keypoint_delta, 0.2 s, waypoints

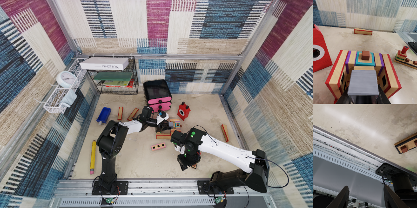R 170 769 186, 0 96 -29, 89 13 44, 53. L 92 796 449, 96 27 -5, -2 -11 -99, 31. Camera 911, 1 78 63, 100 -1 0

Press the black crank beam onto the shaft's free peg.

R532517477528529592550484544 L500500500501503531499497469
